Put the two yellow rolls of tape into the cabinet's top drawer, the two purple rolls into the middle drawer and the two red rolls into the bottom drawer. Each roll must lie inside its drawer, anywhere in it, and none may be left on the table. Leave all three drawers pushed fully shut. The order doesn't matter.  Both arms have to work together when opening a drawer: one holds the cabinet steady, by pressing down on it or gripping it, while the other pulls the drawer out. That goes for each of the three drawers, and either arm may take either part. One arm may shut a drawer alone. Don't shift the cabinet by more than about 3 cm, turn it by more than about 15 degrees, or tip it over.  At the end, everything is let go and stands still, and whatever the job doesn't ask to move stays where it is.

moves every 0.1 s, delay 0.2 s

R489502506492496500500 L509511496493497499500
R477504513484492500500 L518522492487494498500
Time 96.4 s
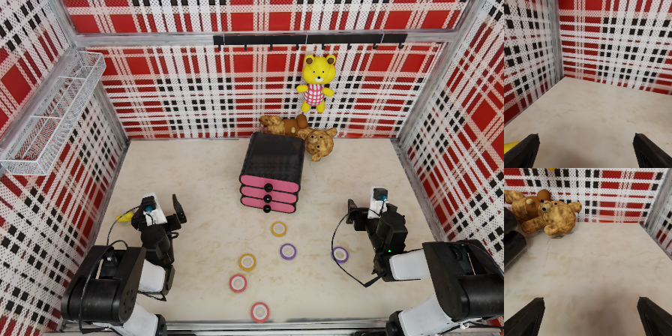C551 R588697375504528596600498497087 L428685369473506596596495528087

R461489526480487500500 L541528489482495498500
R450477535479483500500 L554528487480495498500
R444474536477481499500 L563527488479497498500
R443479533475480498500 L563528486479496498500
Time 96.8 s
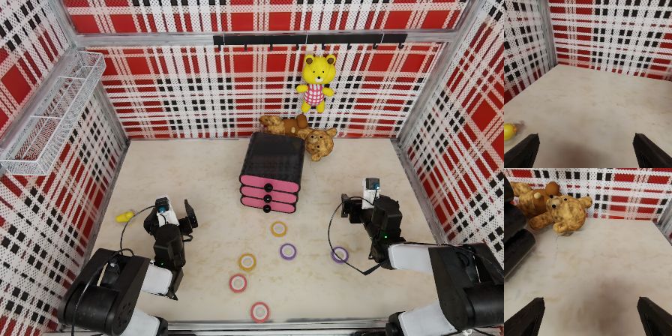C551 R581693382497537593600497505087 L440691367475518595597496526087

R442486531474479496460 L561530485478496499490
R441491530473478495460 L561533484477497501490
R438490528477475495460 L561536483476498502494
R435487527482473495460 L561535481476498503500
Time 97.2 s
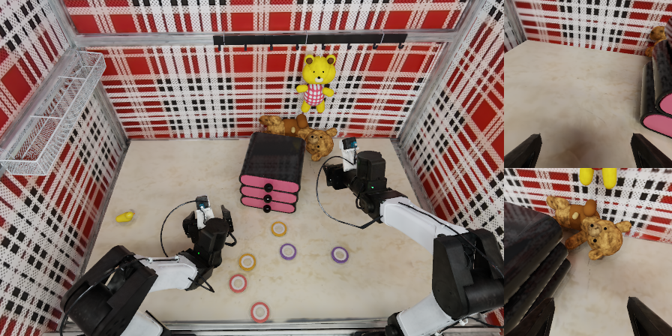C551 R565678396481546587598499522068 L465694366483533593598495520083

R433489525487472496462 L561533481477499503500
R432491524491472497481 L561532481477499503500
R447503517494478498500 L560531481478500504500
R462512511497484499500 L562531481478501503500
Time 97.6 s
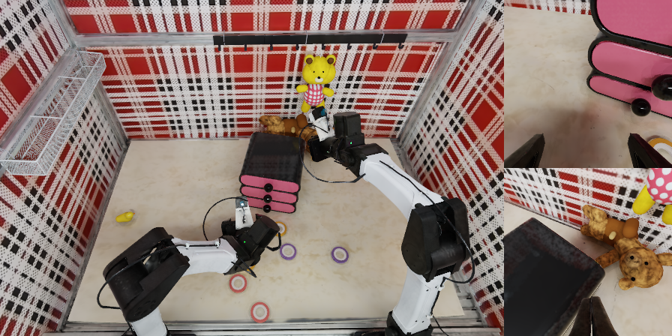C551 R545668411464557574590500544000 L492702363489552584599497515077

R481523501497491499500 L551524484483502503500
R490525500498495499500 L540518488487502502500
R494521500500497500500 L517512491491501504500
R494521500 L503509493494500504500
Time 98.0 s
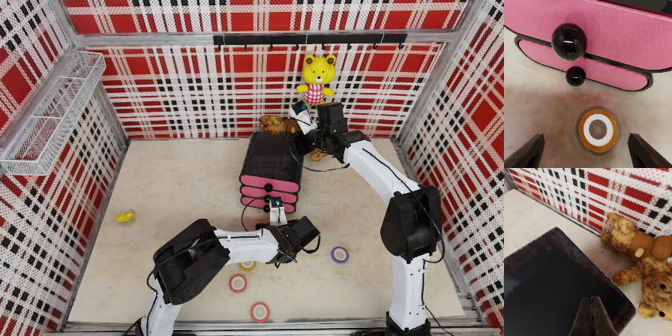C551 R532669418452559565581500559000 L517709361493567574599497512077

R494519500 L495507494496499505500
R494515501 L495506495498499504500
R494515500500497500500 L496505496498499504500
R495519498498497499500 L497505497499500503500
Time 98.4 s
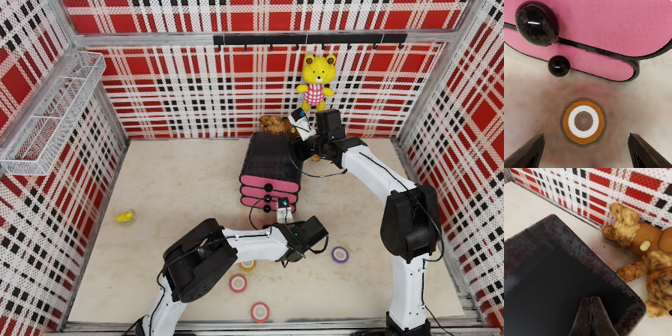C551 R532675417452560564581500559000 L522711360494571570599498511077

R496519497497497499500 L498504498
R496519496496498499500 L498502498
R496519496496498499500 L499501499
R497519495495498498500
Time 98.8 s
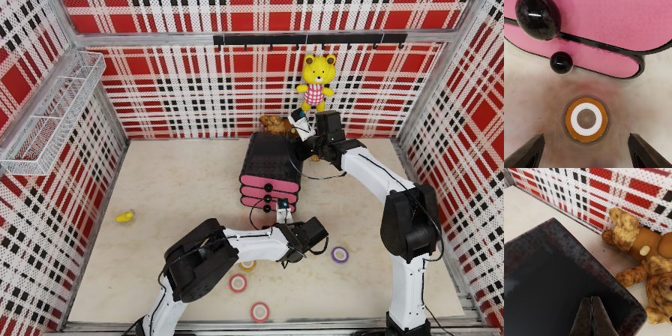C551 R532675418451558566580500560000 L522712359493572569599499511077

R497519495495498498500
R497519495495498498500
R497519495495498498500
R497518495495499498500
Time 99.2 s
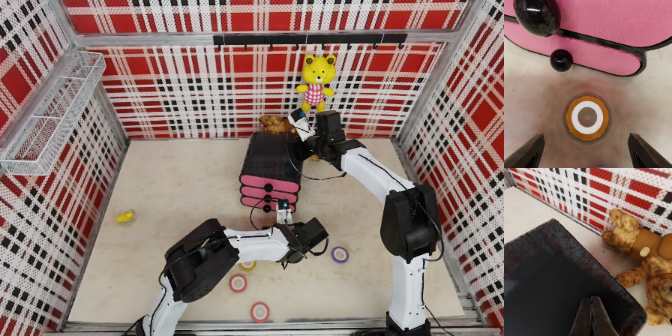C551 R532675418451557566580499560000 L521712358492572569599500511077

R498518495495499499500
R498518495495499499500
R499518495495499498500
R500517495495500498500
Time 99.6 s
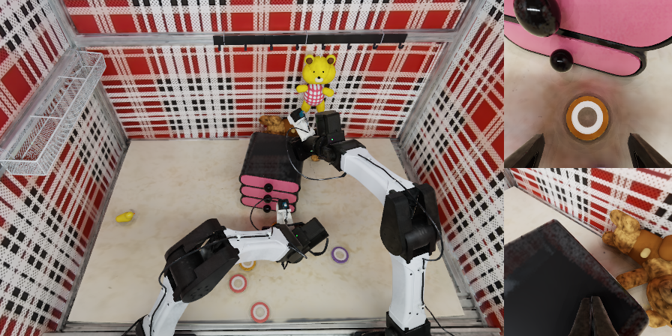C551 R531675418450557566579499561000 L521712358492572569599500511077

R500516495495500498500
R500516495495500498500
R501516495495500498500
R500516495495500498500
R501516495495500498500
R501516495495500498500
R500516495495500498500
R500516495494500498500
R501516495494500498500
R501515495495500498500
R500516495495500498500 L502509507
R501516495494500498500 L503518514501501499500
R501516495494500498500 L502522516
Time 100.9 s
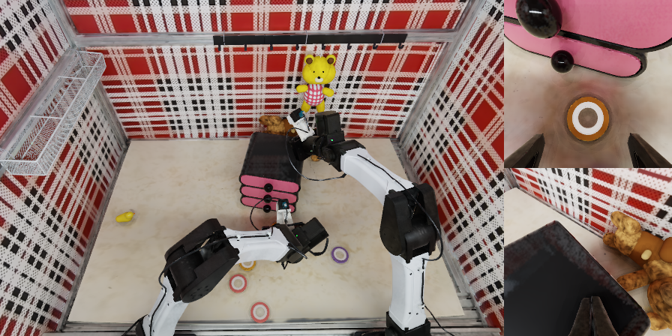C551 R531675419450556566579499561000 L521712359492572569599501511077

R501516495495500498500 L500520516500500500500
R501516495495500498500 L497515513
R501516495495500498500 L497513510
R501516495494500498500 L497515504497501500500
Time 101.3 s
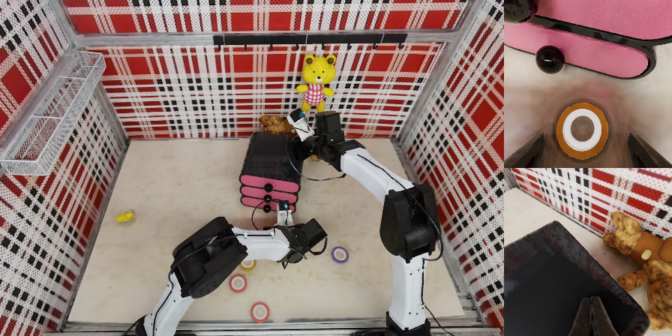C551 R531675419450556566579499561000 L522718361492571570599501510077

R501516495494500498500 L495519499495501502500
R501516495494500498500 L495517497495501502500
R501516495494500498500 L495514497495501502500
R501515495495500498500 L494514497495501502500
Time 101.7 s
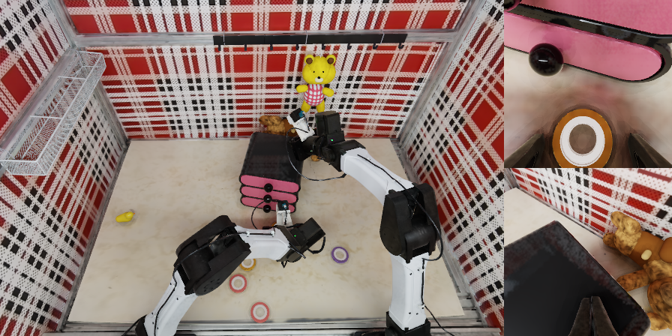C551 R531675419450556566579499561000 L522721363492571570599501511077

R501516495494500498500 L494514497495501502500
R501516495494500498500 L494514497495501502500
R501516495494500498500 L494514497495501502500
R501515495495500498500 L495509498496501501460
R501516495494500498500 L497503500497501501460
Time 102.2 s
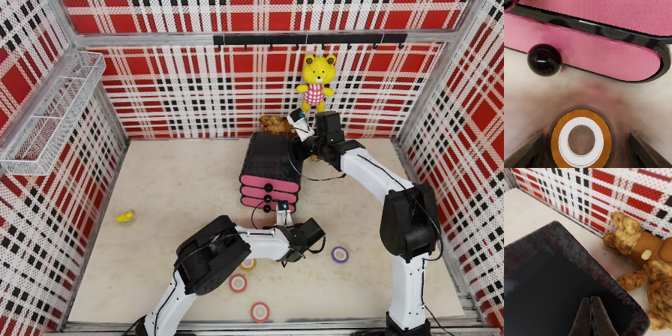C551 R531675419450556566579499561000 L522721364492571570599500511077

R501516495494500498500 L497503499498501501479
R501516495494500498500 L498503498498500501486
R501516495494500498500 L498503497497501501486
R501516495494500498500 L498504497497501501486
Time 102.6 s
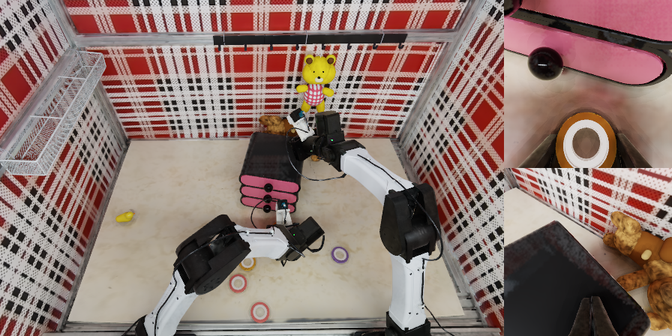C551 R531675419450556566579499561000 L522721364492571570599500511051

R501516495494500498500 L501491492497502501490
R501516495494500498500 L504479487497504501490
R501516495494500498500 L523473484498514500490
R501516495494500498500 L540468481499524500490
R501516495494500498500 L565470479501536498490
R501516495494500498500 L584471480503543495490
R501516495494500498500 L580478488504538493490
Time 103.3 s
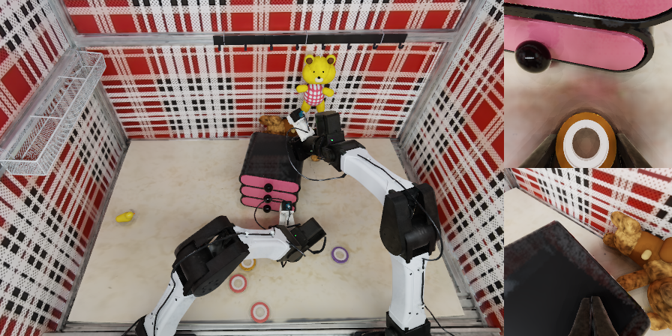C551 R531675419450556566579499561000 L525720361497574567600505499051

R501516495494500498500 L571486497505531492490
R501516495494500498500 L547498505504518494490
R501516495494500498500 L529504509504508495490
R501516495494500498500 L518499507503504496490
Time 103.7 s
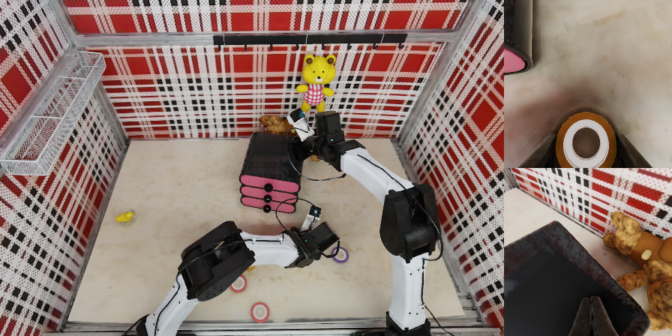C551 R531675419450556566579499561000 L543719356520575563594503466051

R501516495494500498500 L511499502502502497490
R501516495494500498500 L507499500501502498520
R501516495494500498500 L506499500501501499520
R501516495494500498500 L505499499501501499515
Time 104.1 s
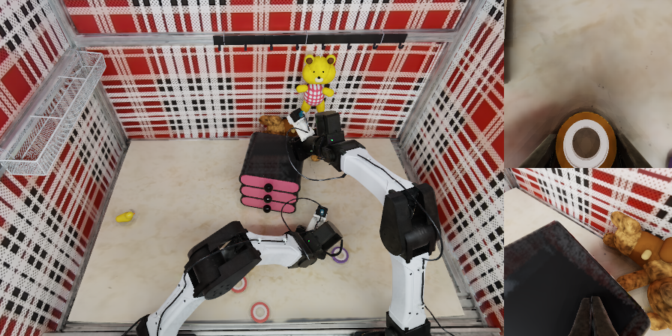C551 R531675419450556566579499561000 L549721358527572563592501460053

R501515495495500498500 L504498499
R501516495494500498500 L504499499
R501516495494500498500 L503499500
R501516495494500498500 L496481495501499500500
R501516495494500498500 L489464491502498500500
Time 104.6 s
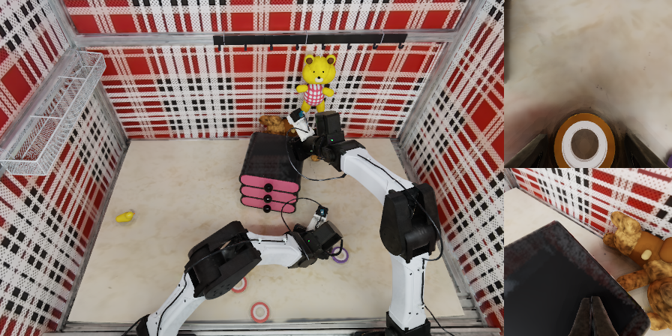C551 R531675419450556566579499561000 L549721358528572563591500460070

R501516495494500498500 L472442495508495497500
R501516495494500498500 L457420501514492494500
R501516495494500498500 L447406515521489489482
R501516495494500498500 L444402528525487486482
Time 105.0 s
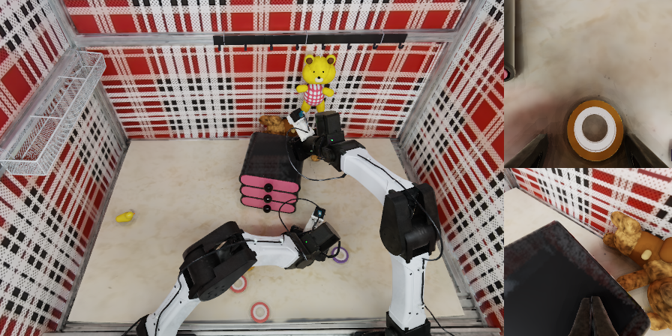C551 R531675419450556566579499561000 L546720356525574563591503460070

R501516495494500498500 L438412537526486486490
R501516495494500498500 L435421541526486488500
R501516495494500498500 L444436537521488490500
R501516495494500498500 L454446532517491491500
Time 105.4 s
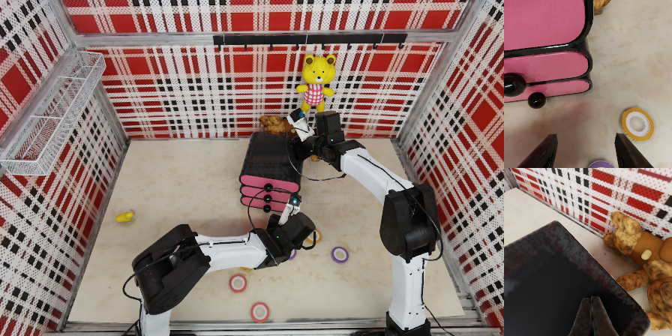C551 R531675419450556566579499561000 L524698360522560577595504470053

R501515495494500498500 L474457521513494492500
R501516495494500498500 L488465511510497493500
R501516495494500498500 L499469504509499493500
R501516495494500498500 L501470502508499493500
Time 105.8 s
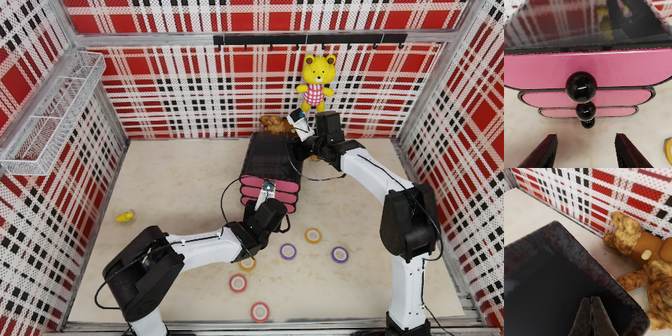C551 R531675419450556566579499561000 L510690369515551585598505479053

R501516495494500498500 L500471502507499493500
R501516495494500498500 L500472501507499493500
R501516495494500498500 L500475501506499493500
R501516495494500498500 L500482501505499495500
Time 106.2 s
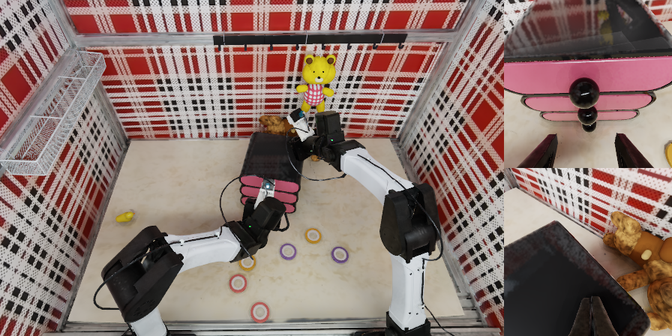C551 R531675419450556566579499561000 L510689370516550585598505479053

R501516495494500498500 L500492501502499498500
R501516495494500498500
R501516495495500498500 L499503499
R501516495494500498500 L500503499
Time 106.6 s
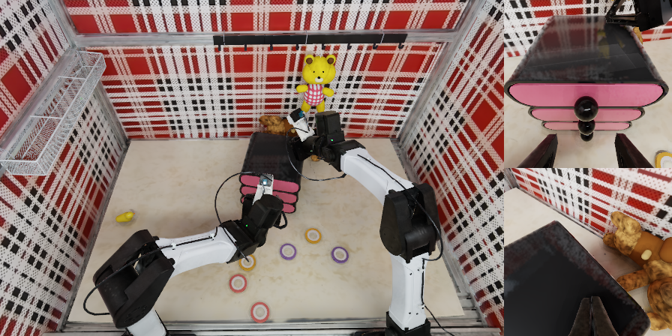C551 R531675419450556566579499561000 L510682371518543588598500480053

R501516495494500498500 L500503499
R501516495494500498500 L500503499
R501516495494500498500 L500503499
R501516495494500498500 L500503499
R501516495494500498500 L500503499
R501516495494500498500 L500502499
R501516495494500498500 L499502500
R501516495494500498500
R501516495494500498500
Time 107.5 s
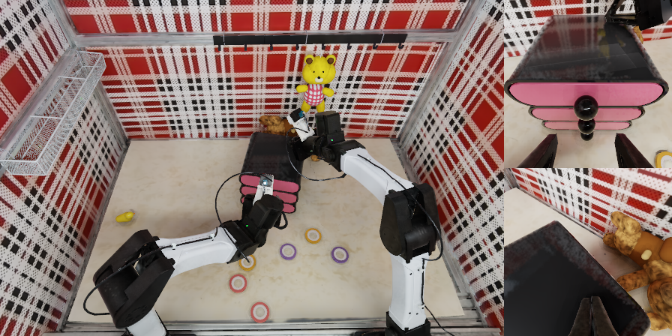C551 R531675419450556566579499561000 L510682370518543588598500480053

R501516495494500498500
R501516495494500498500
R501516495494500498500 L504501513500501500500
R501516495494500498500 L508503526500502500500
R501516495494500498500 L510504529
R501516495494500498500 L508503528501501499500
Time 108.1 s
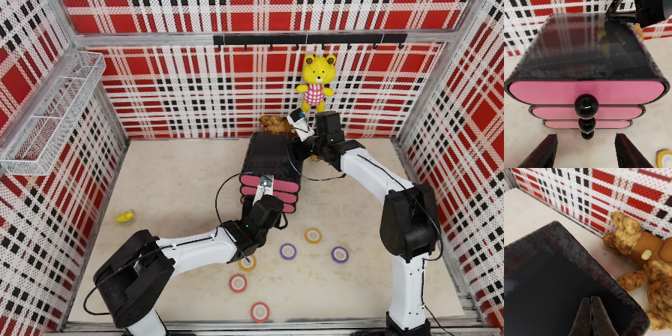C551 R531675419450556566579499561000 L510683371518544588598501480053

R501516495494500498500 L507500520
R501516495494500498500 L508497517503502498500
R501516495494500498500 L507495514503502498500
R501515495494500498500 L506495511503501498500
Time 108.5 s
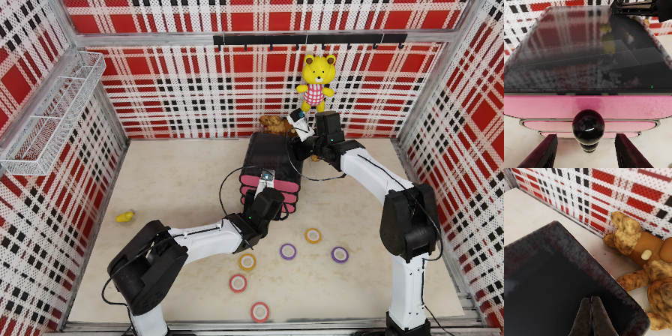C551 R531675419450556566579499561000 L510686377516546587598502481053

R501516495494500498500 L506494509502501498500
R501516495494500498500 L506494509502501498500
R501516495494500498500 L506494508502501498500
R501516495494500498500 L505495507
